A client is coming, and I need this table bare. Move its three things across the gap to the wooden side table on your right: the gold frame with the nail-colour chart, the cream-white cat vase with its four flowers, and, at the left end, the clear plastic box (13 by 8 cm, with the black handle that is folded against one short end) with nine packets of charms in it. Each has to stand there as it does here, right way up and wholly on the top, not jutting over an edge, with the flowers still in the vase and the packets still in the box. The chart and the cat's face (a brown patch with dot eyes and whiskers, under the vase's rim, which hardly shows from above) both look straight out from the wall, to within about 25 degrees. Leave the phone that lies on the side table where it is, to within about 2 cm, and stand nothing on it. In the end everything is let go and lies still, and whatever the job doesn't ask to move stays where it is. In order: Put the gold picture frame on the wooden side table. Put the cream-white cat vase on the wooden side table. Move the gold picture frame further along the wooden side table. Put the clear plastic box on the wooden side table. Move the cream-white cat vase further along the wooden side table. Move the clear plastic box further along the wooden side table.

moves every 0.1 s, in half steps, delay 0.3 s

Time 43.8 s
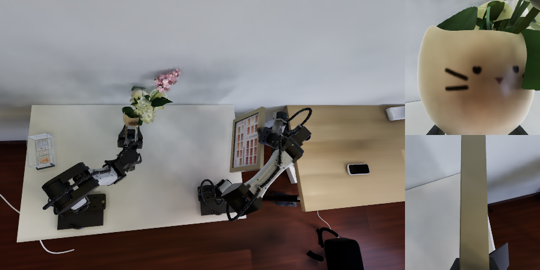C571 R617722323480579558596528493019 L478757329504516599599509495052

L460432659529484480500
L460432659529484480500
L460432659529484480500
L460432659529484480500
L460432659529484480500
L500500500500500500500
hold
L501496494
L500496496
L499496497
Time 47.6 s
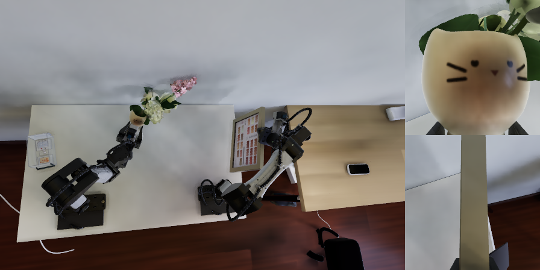C571 R617722323480579558596528493019 L482758330532514594594511467052

L485374539539486461500
L486374536538488460500
L487374534538488460500
L487374534538488460500
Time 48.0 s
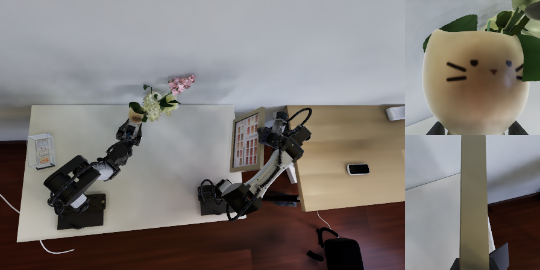C571 R617722323480579558596528493019 L481758333529513595594511469052

L491374531539488461500
L491376531539488461500
L492376527539490461500
L493376525539490461500
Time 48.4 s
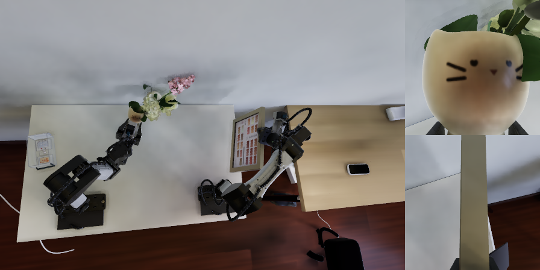C571 R617722323480579558596528493019 L480758334529513595595511470052

L494376524539490461500
L494376524539492461500
L494376524539492461500
L496378520539492462500
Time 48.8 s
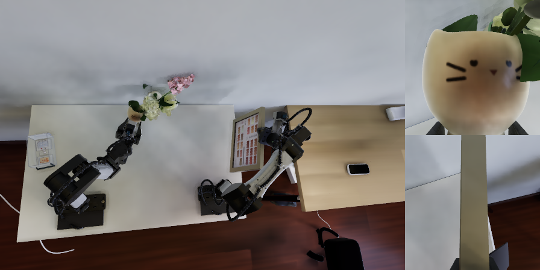C571 R617722323480579558596528493019 L480758335528513595595511471052

L496380514539494462500
L503388503538498464500
L506398496534502467500
L506400496534502469500
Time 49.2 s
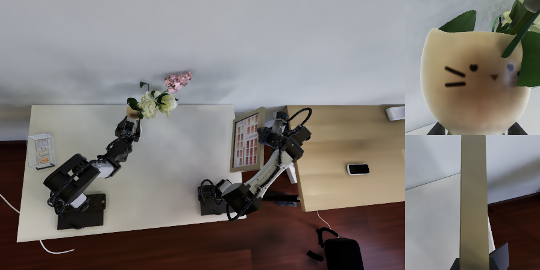C571 R617722323480579558596528493019 L478756338524512596596510475051

L507402494534504469500
L507404494533504471500
L507410494531504474500
L509422495529504480500
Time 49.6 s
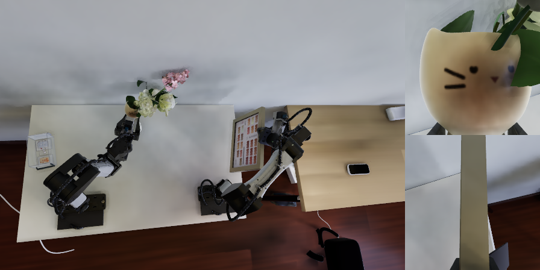C571 R617722323480579558596528493019 L478754339522510597597508477051

L509440495523504484500
L507458494517504490500
L504474495511504494500
L504484495508504497500
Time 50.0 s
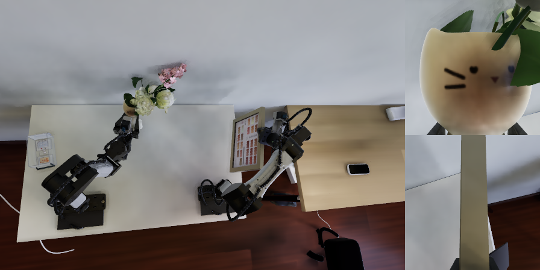C571 R617722323480579558596528493019 L478747339522500598598502478051

L504492495
L503498497
L503500497
L503500497
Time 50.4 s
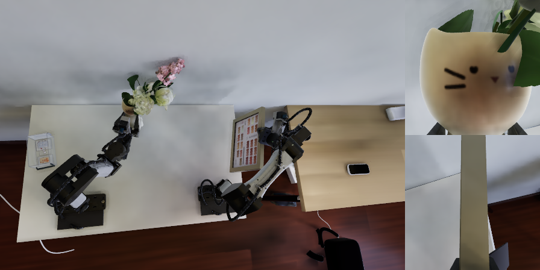C571 R617722323480579558596528493019 L478743339522494597598499478051

L503502497
L503502497
L503502497
hold
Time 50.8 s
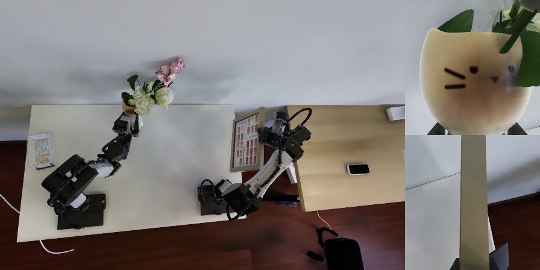C571 R617722323480579558596528493019 L478742339522493597598499478051

hold
hold
hold
hold
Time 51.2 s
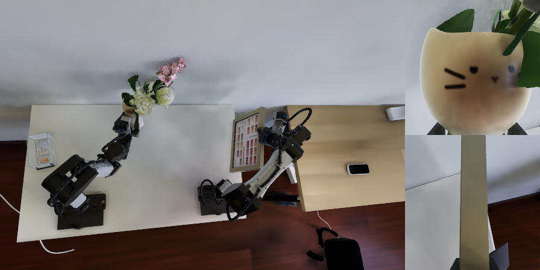C571 R617722323480579558596528493019 L478742339523493597597499477051

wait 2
L492502503500496500500
L483502508500492500500
L477504512500488500500
L473504516499484502500
L470506519499482502500
L463508525499478502500
L458508530500476500500
L457508533500474500500
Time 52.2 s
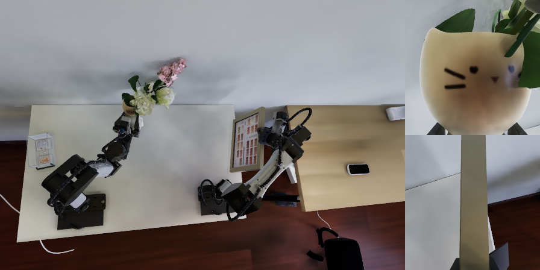C571 R617722323480579558596528493019 L479742339523493597597500477051

L459502534501472498500
L460494537503472497500
L461490538504472495500
L459490539504472495500
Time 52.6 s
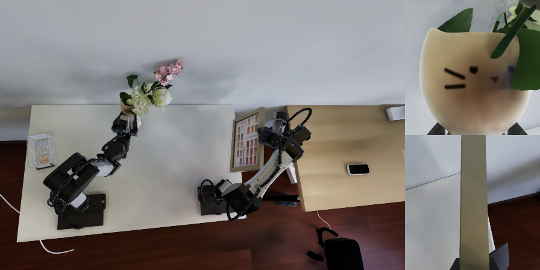C571 R617722323480579558596528493019 L475745341518495598598502482051

L460490537504472495500
L460492535505472494500
L465492530503476493500
L468490523503480493500
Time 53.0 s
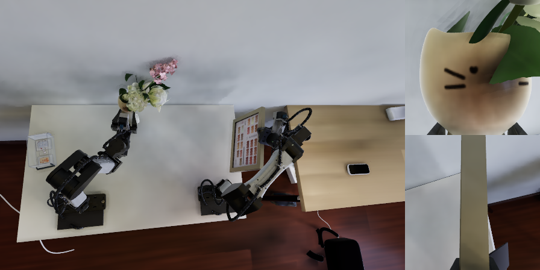C571 R617722323480579558596528493019 L473746345511495599599503489051

L470488519503482493500
L472488518503482493500
L475488517503484493500
L475488517505484494500
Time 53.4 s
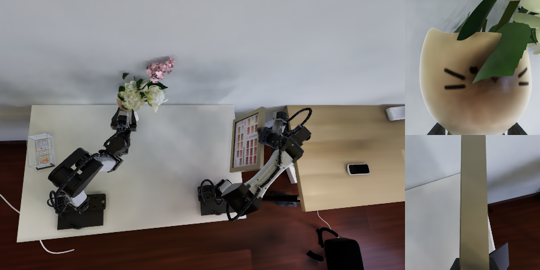C571 R617722323480579558596528493019 L472746346508495600600504492051

L477492516502486495500
L483496510502490496500
L492500503
hold
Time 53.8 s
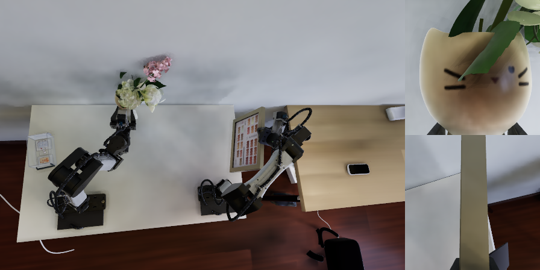C571 R617722323480579558596528493019 L470745348504494600600502496051

L505502498
L507500499
L507500499
L507500499
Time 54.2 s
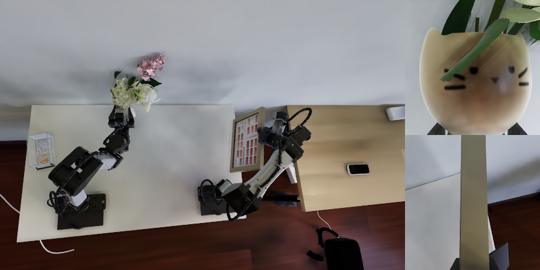C571 R617722323480579558596528493019 L468744349499493600600501501051

L507500499
L507500499
L507500499
L504500500
L504500500
L502502505
L500504511500498500500
L499506517
L496508520
L491510520500496500500
L489510519498496499500
L489512519
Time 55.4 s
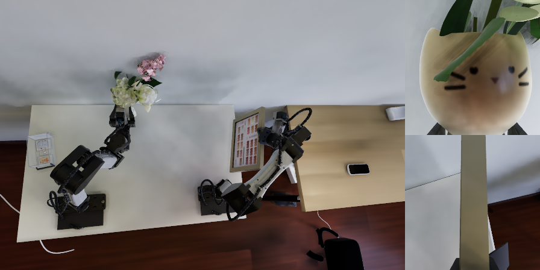C571 R617722323480579558596528493019 L468745350499493600600501501051

L489512519497496501500
L488514521496496500500
L488516521
L487516520495498502500
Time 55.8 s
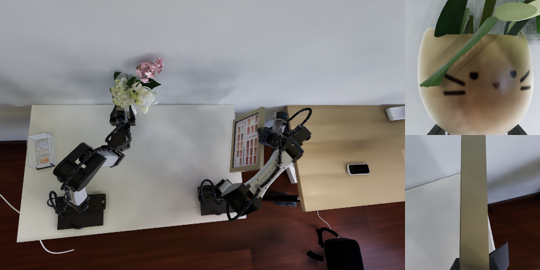C571 R617722323480579558596528493019 L468747352498494600600500502051

L486520522493498501500
L486522522493498501500
L486524522490498502500
L485528524490498502500
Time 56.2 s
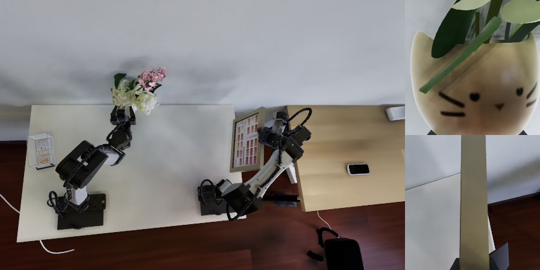C571 R617722323480579558596528493019 L468749354497495600600500503051

L485532524488498503500
L484536526488496503500
L484540526485496504500
L483544528482496505500
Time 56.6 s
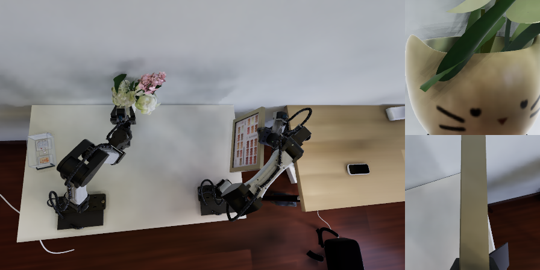C571 R617722323480579558596528493019 L468750354498495600600499502051

L483548529481496504500
L483548528480496506500
L483548528482496507500
L483548528482496507500
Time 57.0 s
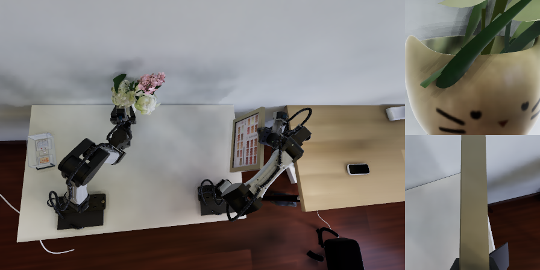C571 R617722323480579558596528493019 L468750355498494600600498502051

L483548528482496507500
L483548528479496508500
L483548528479496508500
L483548528479496508500
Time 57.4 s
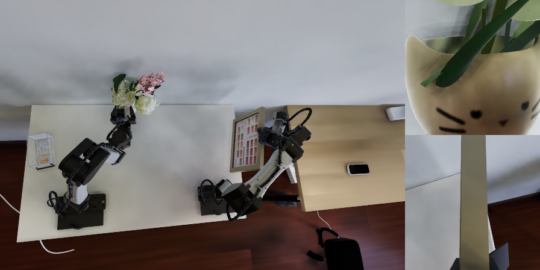C571 R617722323480579558596528493019 L468750355498494600600497502051

L483548528479496508500
L483548528479496508500
L483548528479496508500
L483548528479496508500
L483548528479496508500
L483548528479496508500
L500500500500500500500
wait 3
L497504497
L497508492497498501500
L498514490495498502500
L498520490494498504500
L494526493494498504500
L494534493491498505500
L493536497491498505500
L492534499492498503500
L494530504494498504500
L495526506
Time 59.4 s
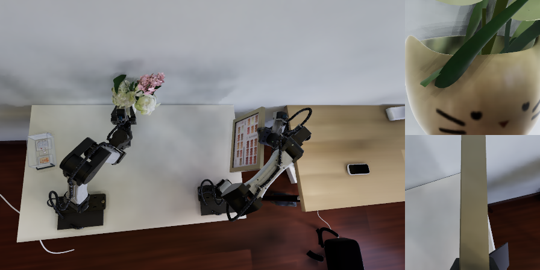C571 R617722323480579558596528493019 L468752355498495600600497502051

L495520511
L492514512
L492510512
L492510512
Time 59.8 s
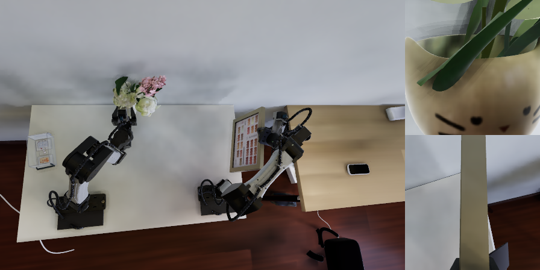C571 R617722323480579558596528493019 L469756355498498600600498502051

L492510512
L494510513
L492510512
L492510512
